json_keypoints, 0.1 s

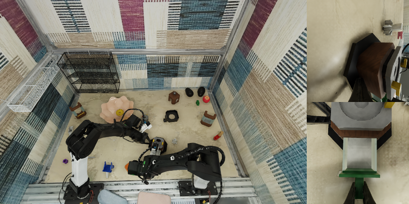R 130 -73 32, 49 -12 -86, -24 -97 0, 12. L 254 -50 22, -20 -75 -64, -40 -53 75, 0. Camera -132 -73 893, 64 -1 -77, -3 -100 -1
{"right": {"points": [71.1, -58.5, 135.5, 133.4, -57.6, 31.7, 125.7, -88.4, 31.7]}, "left": {"points": [278.3, 39.5, 98.0, 250.4, -55.3, 29.2, 258.5, -44.7, 14.3]}}

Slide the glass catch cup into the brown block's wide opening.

{"right": {"points": [89.1, -62.2, 134.4, 149.9, -66.8, 30.6, 145.2, -86.3, 30.6]}, "left": {"points": [276.4, 41.2, 92.1, 248.7, -50.7, 19.4, 256.5, -39.4, 4.8]}}
